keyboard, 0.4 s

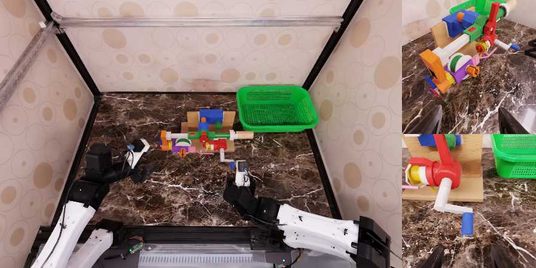R 135 786 306, -10 47 88, 100 6 8, 49. L -174 685 324, 70 44 56, 62 -1 -78, 60. Camera 912, 0 85 53, 100 0 0

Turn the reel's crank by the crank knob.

R> d3 f8 w8 i1 e3 l4
